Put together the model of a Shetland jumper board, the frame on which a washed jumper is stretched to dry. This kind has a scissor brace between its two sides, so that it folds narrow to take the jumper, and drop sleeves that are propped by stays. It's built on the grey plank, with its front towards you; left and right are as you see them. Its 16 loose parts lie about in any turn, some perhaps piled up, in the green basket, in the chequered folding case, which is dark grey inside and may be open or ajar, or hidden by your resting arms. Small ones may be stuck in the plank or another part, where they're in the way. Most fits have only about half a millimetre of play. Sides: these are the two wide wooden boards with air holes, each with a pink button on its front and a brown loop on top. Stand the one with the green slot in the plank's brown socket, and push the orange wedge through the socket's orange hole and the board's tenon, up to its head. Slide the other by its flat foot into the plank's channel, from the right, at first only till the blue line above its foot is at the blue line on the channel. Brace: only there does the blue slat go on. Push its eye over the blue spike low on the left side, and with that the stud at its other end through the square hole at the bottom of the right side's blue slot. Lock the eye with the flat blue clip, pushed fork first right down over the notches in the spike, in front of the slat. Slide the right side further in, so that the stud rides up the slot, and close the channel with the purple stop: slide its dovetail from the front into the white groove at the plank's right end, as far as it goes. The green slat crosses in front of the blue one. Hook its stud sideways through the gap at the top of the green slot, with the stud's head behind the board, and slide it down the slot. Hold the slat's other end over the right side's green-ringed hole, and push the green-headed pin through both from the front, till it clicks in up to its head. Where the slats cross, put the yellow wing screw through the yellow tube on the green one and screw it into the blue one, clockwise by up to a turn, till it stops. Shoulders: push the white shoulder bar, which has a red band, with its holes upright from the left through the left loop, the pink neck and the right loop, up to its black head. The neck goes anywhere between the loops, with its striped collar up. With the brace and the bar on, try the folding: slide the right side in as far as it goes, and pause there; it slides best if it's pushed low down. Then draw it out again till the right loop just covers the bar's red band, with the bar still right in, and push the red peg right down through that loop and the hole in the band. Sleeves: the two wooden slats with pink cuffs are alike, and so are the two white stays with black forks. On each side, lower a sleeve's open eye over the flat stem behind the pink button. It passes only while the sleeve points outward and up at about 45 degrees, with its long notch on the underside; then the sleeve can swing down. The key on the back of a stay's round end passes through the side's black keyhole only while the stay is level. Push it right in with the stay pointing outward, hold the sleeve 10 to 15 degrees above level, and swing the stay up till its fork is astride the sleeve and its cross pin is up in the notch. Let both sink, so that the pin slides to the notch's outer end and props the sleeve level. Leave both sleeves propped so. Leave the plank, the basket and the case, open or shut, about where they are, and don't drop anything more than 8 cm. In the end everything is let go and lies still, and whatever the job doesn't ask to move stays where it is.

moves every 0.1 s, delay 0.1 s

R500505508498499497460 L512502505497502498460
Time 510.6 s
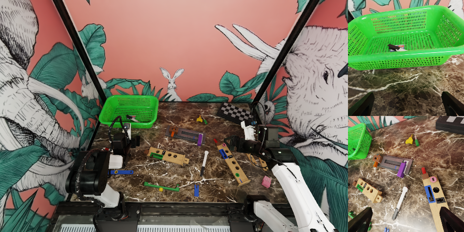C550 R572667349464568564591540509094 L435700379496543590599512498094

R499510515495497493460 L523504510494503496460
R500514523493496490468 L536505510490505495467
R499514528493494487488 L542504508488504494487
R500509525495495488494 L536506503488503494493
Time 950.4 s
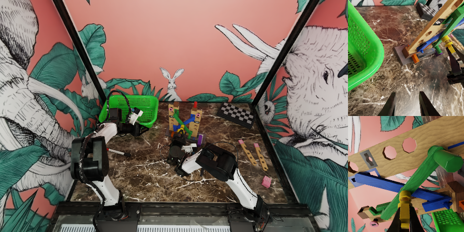C550 R511686379528498596463592512010 L461686379575554538564456436032

R498500504
R499500504
R498500504
R498500503
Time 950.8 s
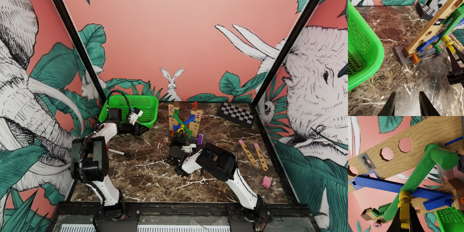C550 R511686379528498596459590514010 L461686379575554538564456436032

R498500503
R497500502
R497500502
R497500502
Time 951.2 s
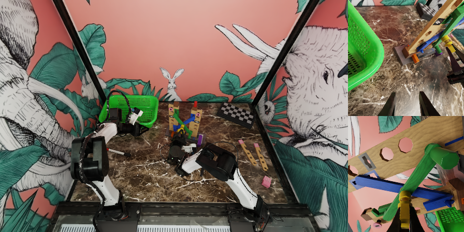C550 R511686379528498596459590514010 L461686379575554538564456436032

R497500502
R497500502
R497500502
R497500502
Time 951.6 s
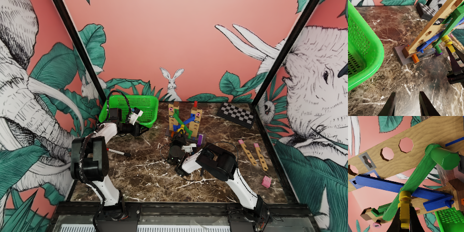C550 R511686379528498596460591513010 L461686379575554538564456436032

R497500502
R498500502
R499500501
R500500501500500500500
R500500501500500500540
R500500501500500500540
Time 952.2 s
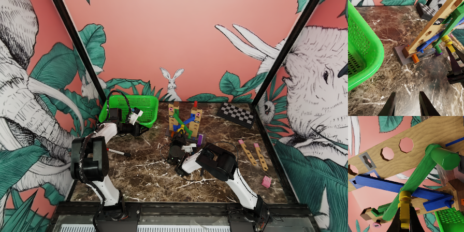C550 R511686380527498596460591513018 L461686379575554538564456436032

R504501499499502500526
R509505495498505499500
R510505495498506500500
R510504495499506500500
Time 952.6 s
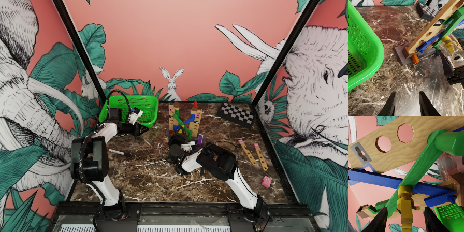C550 R509685381523497597460591512051 L461686379575554538564456436032

R509504495499505500500
R506503496499503500500
R504502497494503479500
R501500498488502458500
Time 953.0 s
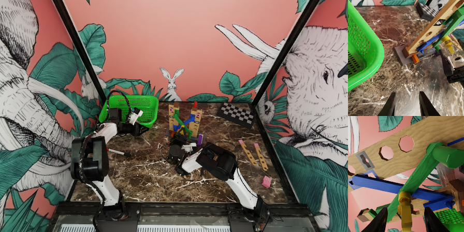C550 R511686380528498596463592512051 L461686379575554538564456436032

R499499499483502440500
R498499499481502430500
R498498499479502425500
R497498499478502422500
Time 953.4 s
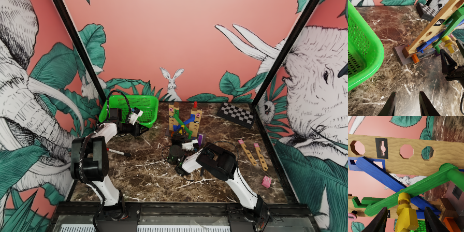C550 R512686380529498596522597495051 L461686379575554538564456436032

R497498499478502421500
R496498499478502420500
R496498498478502420500
R496498498478501421500
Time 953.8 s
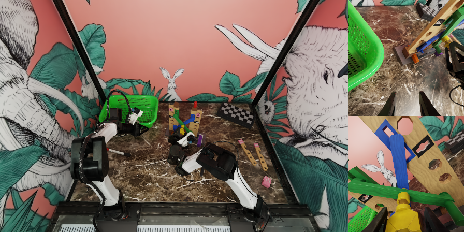C550 R513687380530497595576561478051 L461686379575554538564456436032

R495498498478501421500
R495498498478501421500
R495497498478501421500
R495497498479501422500
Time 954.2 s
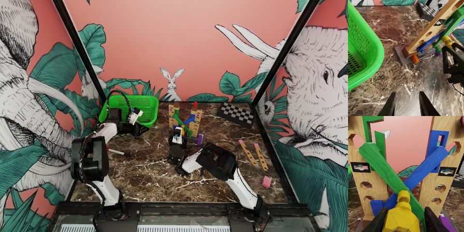C550 R513687380530496595594487470051 L461686379575554538564456436032

R494496497479501422500
R494496497479501422500
R494496497485500444500
R494496497491499466500
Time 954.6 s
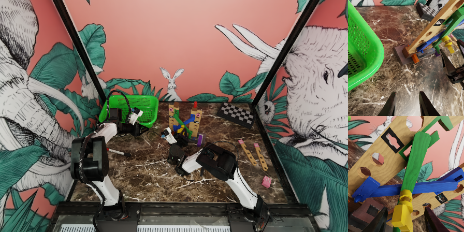C550 R513687380529496596557421479051 L461686379575554538564456436032

R494496497496499484494
R494496497499498493494
R494496497500498498488
R494496497501498500488
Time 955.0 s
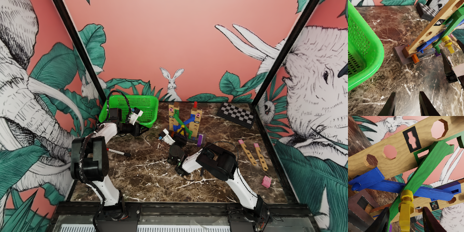C550 R513687380529496596537408485042 L461686379575554538564456436032

R495496498501498502488
R497496499502499502488
R498496500502499503488
R499496501502499503488
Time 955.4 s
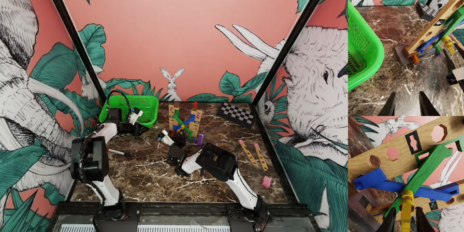C550 R512686379528495596537408485023 L461686379575554538564456436032

R499498501501499502488
R499499501501499501490
R499499501500499501492
R499499501500499501494
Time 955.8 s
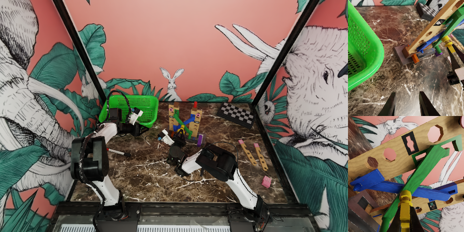C550 R512686379528495596538409484010 L461686379575554538564456436032

R499500501500500500495
R499500501500500500495
R499500501506499521504
R499499502512498543500
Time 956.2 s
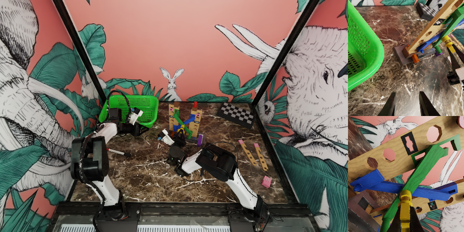C550 R512686379528495596542411483010 L461686379575554538564456436032

R500499502517497561500
R499500503519497571500
R500500503520496575500
R500500503521496577500
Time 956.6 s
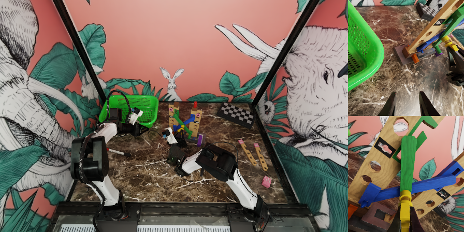C550 R512686379528495596580446474010 L461686379575554538564456436032

R500500504521496578500
R500500504521496578500
R499500504521496578500
R499500503521496578500
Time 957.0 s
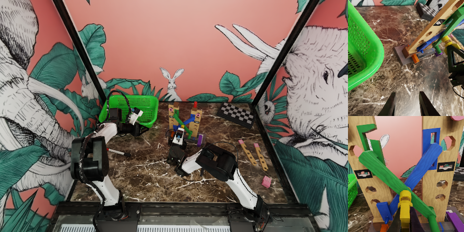C550 R512686379529496596594521472010 L461686379575554538564456436032

R499500504521496578500
R499500504521496578500
R499500504521496577500
R499500504521496577500
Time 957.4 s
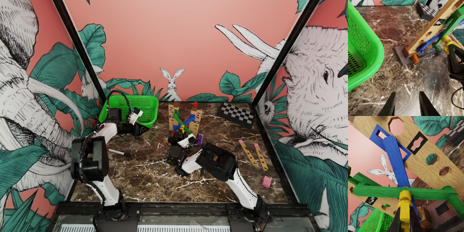C550 R512686379529497596551585487010 L461686379575554538564456436032

R499500504521496577500
R499500504521496577500
R499500504515497555500
R499500504509498534500
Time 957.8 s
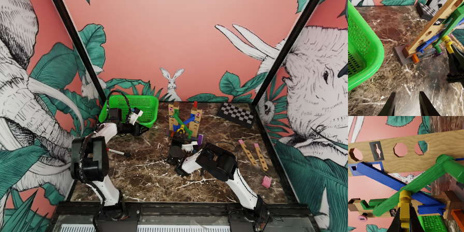C550 R511686379528498596481598508010 L461686379575554538564456436032

R498500504504498516500
R498500503502499507500
R498499503
R498499504
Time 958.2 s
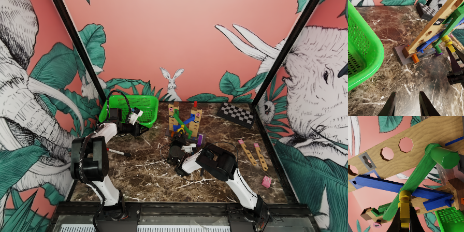C550 R511686379528498596459590513010 L461686379575554538564456436032

R498499503
R498500503
R498500503
R498500502
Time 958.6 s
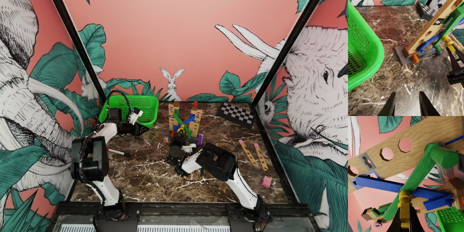C550 R511686379528498596459590514010 L461686379575554538564456436032

R498500502
R498500502
R498500502
R498500502
R498500502
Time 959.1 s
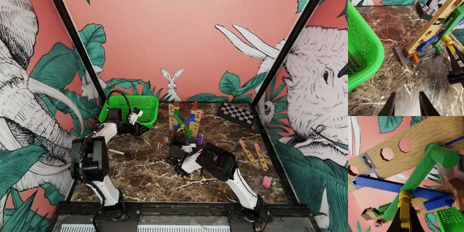C550 R511686379528498596459590514010 L461686379575554538564456436032

R498500502
R498500502
R499500501
R500500500500500500500
R500500500500500500540
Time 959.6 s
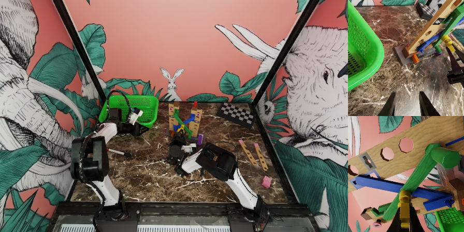C550 R511686380528498596460591513010 L461686379575554538564456436032

R500500500500500500540
R503502499499502500526
R509506496498504499500
R510506495498505500500
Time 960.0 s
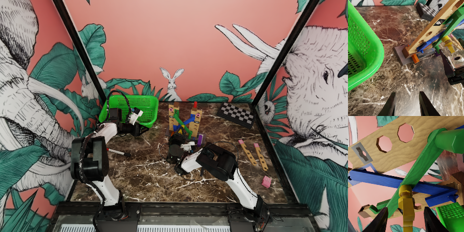C550 R509684381524497597459590513050 L461686379575554538564456436032

R510505495499505500500
R509504496499505501500
R506502497499503501500
R503501497494502479500
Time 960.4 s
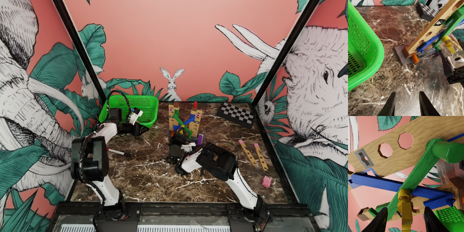C550 R511686380527498596460591513051 L461686379575554538564456436032

R501500498488502457500
R499498499483502439500
R499497499480502430500
R498497499479502425500
